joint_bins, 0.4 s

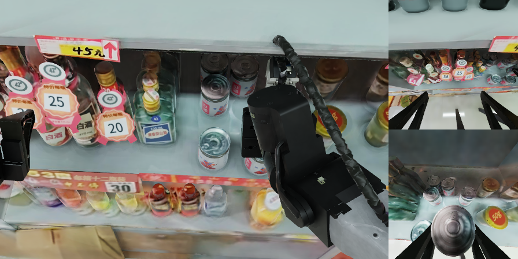R joints 32 62 35 -13 23 18, 305 -100 147, 80 4 -59, 5 -100 1, 52. L joints 41 38 64 -67 35 26, 189 247 306, 84 -2 -54, -3 -100 -1, 93. Camera -34 0 718, 47 2 -88, 5 -100 0

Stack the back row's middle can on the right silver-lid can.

131 120 126 113 127 135 31 128 128 128 128 128 128 255
